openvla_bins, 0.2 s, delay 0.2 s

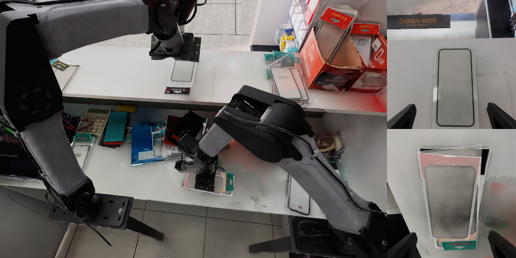R 51 186 762, 5 54 84, 19 -83 52, 91. L -45 -230 614, 9 -6 99, 99 8 -8, 91. Camera 804, -5 -54 -84

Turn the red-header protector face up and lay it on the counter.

128 131 131 128 128 128 254 128 128 128 128 128 128 255
